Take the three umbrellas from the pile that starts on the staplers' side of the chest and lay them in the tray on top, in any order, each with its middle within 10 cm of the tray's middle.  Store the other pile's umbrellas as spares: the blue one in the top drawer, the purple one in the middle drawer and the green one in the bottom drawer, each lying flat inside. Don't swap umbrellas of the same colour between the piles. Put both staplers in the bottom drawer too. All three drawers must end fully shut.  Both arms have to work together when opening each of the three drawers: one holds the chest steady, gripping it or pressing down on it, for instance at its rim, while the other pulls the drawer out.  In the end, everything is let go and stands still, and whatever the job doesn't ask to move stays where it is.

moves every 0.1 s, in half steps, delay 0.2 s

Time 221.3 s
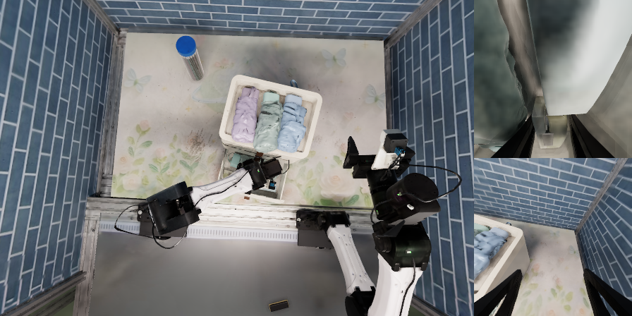C583 R583648281507543590599483500088 L500731253487599499477496403046

L493400496505510505500
L501384496510516502500
L509394485518528502500
L511412474522538502500
L506440458523548509500
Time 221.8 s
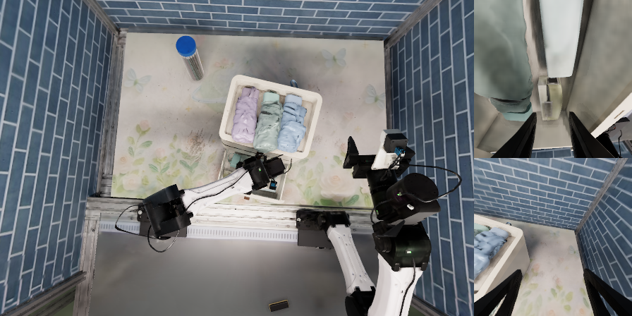C583 R583648281507543590599483500088 L500719253485599500476496403046

L503456456524550511500
L505464456527552509500
L509468457527552507500
L509472455527552507505
L507478455525552509505
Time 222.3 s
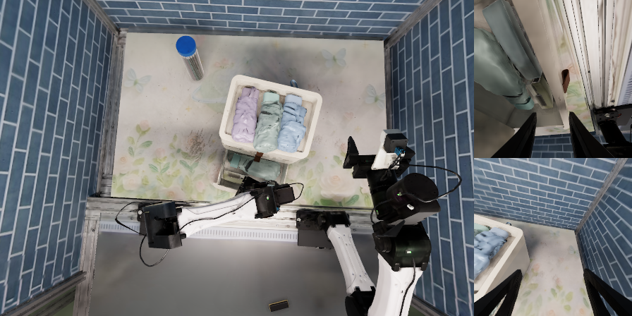C583 R583648281507543590599483500088 L502712242483597517447505415046

L507488456527552509505
L508496459527552509500
L513508466527554509500
L522518472527554507500
L527532485527554507500
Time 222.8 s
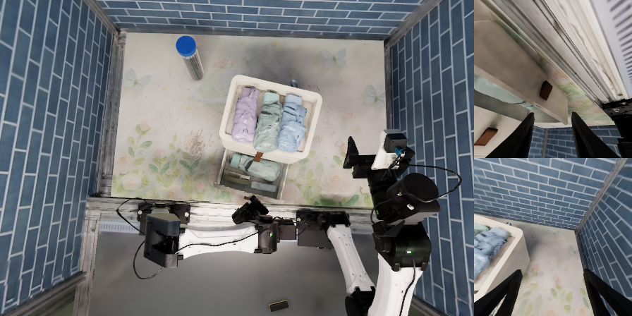C583 R583648281507543590599483500088 L504711231486593533423511438053

L530540494527552507500
L528534502524540505500
L521528508520532504500
L514522513518526504500
L507522514515524505500
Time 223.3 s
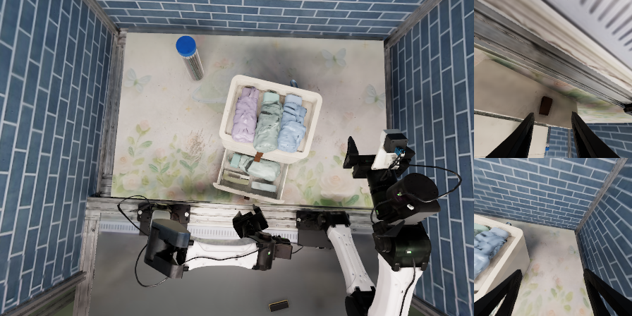C583 R583648281507543590599483500088 L506718229493589546409513461053

L506520511513522505500
L507516507511518504500
L505512507511516504500
L500510508511512506500
L496510509511512508500
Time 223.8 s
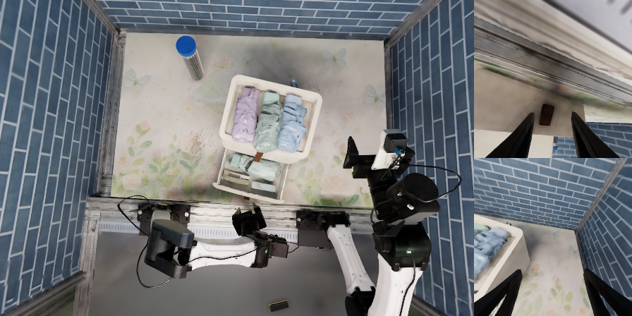C583 R583648281507543590599483500088 L506722231495587550406513469053

L496508507509510506500
L499506506507508505500
L503502505507508504500
L505500503507508504500
L505498503507508504500
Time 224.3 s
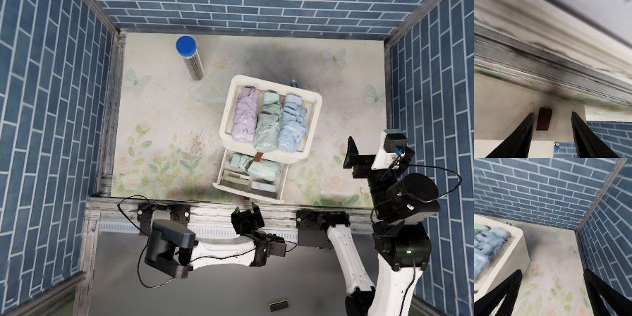C583 R583648281507543590599483500088 L504723231494586551405511471053

L504498503507506504500
L504498503507506504500
L504498503507506504500
L504498503507508504500
L504498503507508504500
L504498503505506503500
L504498503505506503500
L504498503505504503500
L504498503505504503500
